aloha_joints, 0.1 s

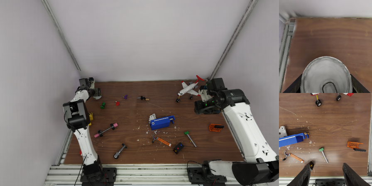R joints 6 76 88 -80 2 5, 275 -279 251, 35 1 -94, 1 -100 0, 61. L joints 15 131 102 -20 10 11, 579 441 66, 66 1 -75, 2 -100 1, 74. Camera -110 37 879, 64 3 -77, 1 -100 -4
[0.265, 2.278, 1.772, -0.355, 0.181, 0.188, 0.81, 0.103, 1.335, 1.539, -1.393, 0.033, 0.091, 0.66]

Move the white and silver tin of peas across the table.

[0.260, 2.276, 1.790, -0.322, 0.190, 0.189, 0.69, 0.103, 1.335, 1.539, -1.393, 0.033, 0.091, 0.65]
